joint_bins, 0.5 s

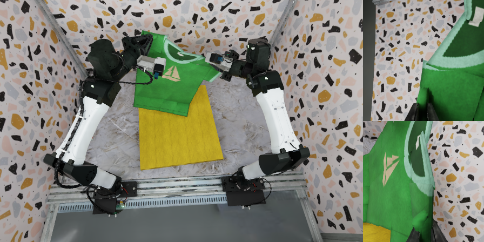R joints 9 84 102 -41 -36 -56, 376 -140 433, 64 70 -31, 69 -34 64, 12. L joints -25 85 103 -14 14 99, 388 82 534, 78 -63 8, 16 8 -98, 11. Camera -172 8 960, 49 -3 -87, -6 -100 1

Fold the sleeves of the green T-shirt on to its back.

136 148 144 169 158 87 0 146 150 144 136 141 123 0
